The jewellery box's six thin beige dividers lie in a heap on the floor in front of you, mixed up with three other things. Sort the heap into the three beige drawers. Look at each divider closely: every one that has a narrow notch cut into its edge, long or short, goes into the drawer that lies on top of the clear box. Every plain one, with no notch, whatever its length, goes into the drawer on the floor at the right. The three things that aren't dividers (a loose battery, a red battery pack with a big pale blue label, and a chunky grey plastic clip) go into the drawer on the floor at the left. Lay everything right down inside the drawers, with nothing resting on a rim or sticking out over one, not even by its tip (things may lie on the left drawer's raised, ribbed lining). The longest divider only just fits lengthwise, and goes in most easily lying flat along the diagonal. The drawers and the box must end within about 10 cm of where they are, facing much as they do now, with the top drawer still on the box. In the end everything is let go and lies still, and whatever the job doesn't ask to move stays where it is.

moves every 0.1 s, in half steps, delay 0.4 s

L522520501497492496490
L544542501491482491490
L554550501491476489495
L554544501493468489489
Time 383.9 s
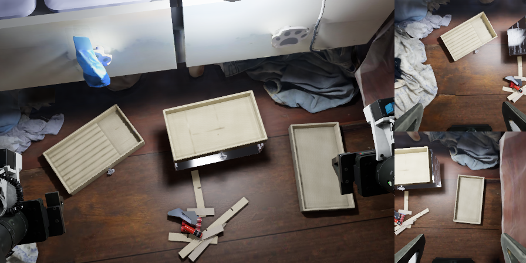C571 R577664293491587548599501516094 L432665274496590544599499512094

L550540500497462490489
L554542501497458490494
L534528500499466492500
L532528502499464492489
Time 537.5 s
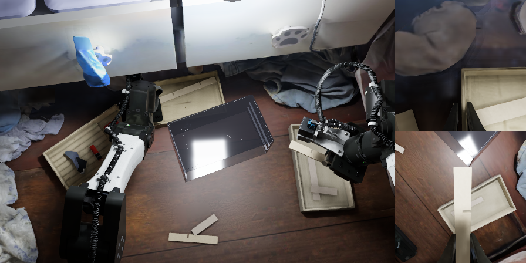C571 R572693300476597510544502590017 L466736355488573567599502516007

L494488501
L486476502
L482464502
L480450502
L482438500
L480426502
L478416499
L474406499
L478408499
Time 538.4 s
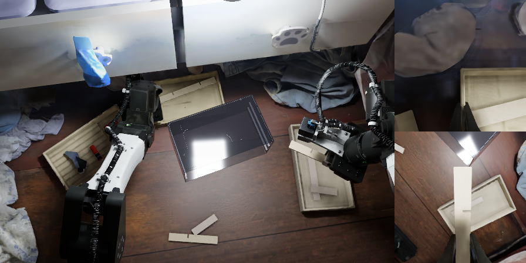C571 R572693300476597510544502590017 L466736355488573567599502516003

L481412504506500497498
L487418506509500495498
L489422507511500495498
L489424507511500495498
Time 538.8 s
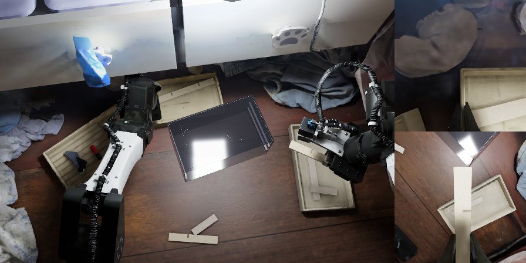C571 R572693300476597510544502590017 L465734354487575565599504516003

L489424507511500495498
L489424507511500495498
L489424507511500495498
L489424507511500495498
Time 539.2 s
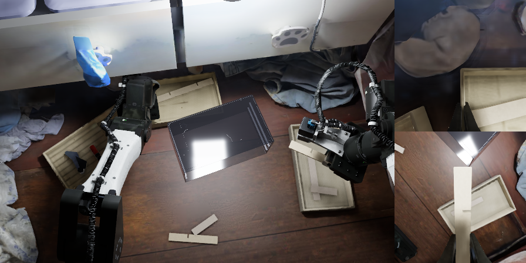C571 R572693300476597510544502590017 L464733354486575564599505516003

L493428507511500495498
L497440510511500495498
L503464506509502495498
L500500500500500500498
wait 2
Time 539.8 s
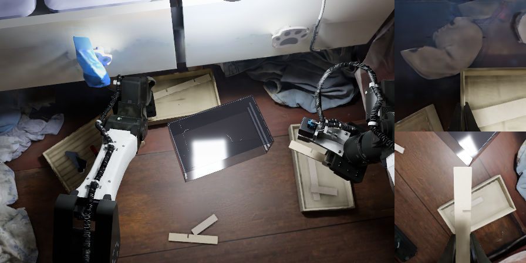C571 R572693300476597510544502590017 L462727354486574565599505517003

hold
hold
L492494501508500499498
L484490500516500500498
L476488497524500499498
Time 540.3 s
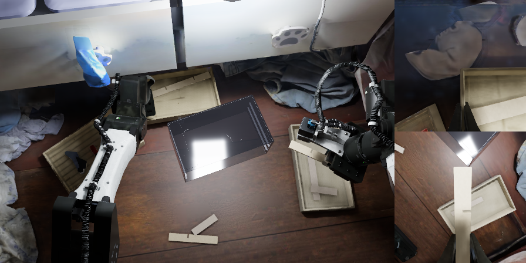C571 R572693300476597510544502590017 L462726354485574565599505517003

L472484497528500499498
L466474502530500500498
L463464506532500500498
L448458498530498500498
L439458490528496501498
L430462479524494501498
